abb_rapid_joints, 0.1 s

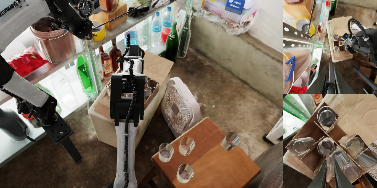R joints 44 143 110 -39 -5 -14, 376 161 92, 15 28 -95, 86 -51 -1, 17. L joints 13 75 80 -71 1 3, 284 294 362, 40 7 -91, 18 -98 0, 18. Camera -32 -327 960, 39 40 -83, 72 -69 0
T_ROB_R: MoveAbsJ [44.4,143.4,109.8,-38.8,-5.2,-13.8], vmax, fine, tool0;
T_ROB_R: g_MoveTo 17.4;
T_ROB_L: MoveAbsJ [12.9,75.5,79.7,-70.5,1.1,2.6], vmax, fine, tool0;
T_ROB_L: g_MoveTo 17.7;

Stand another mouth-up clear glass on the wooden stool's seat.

T_ROB_R: MoveAbsJ [44.3,143.8,109.6,-38.1,-5.2,-13.9], vmax, fine, tool0;
T_ROB_R: g_MoveTo 17.6;
T_ROB_L: g_MoveTo 18.4;
